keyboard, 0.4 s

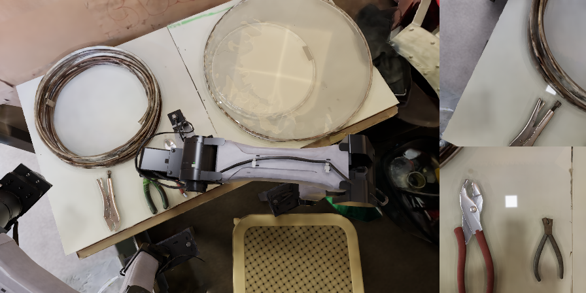R -65 636 122, -12 93 35, 91 -3 40, 68. L -409 539 21, -34 89 29, 65 0 76, 80. Camera 796, 0 98 21, 100 0 0

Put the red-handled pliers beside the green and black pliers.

R> a1
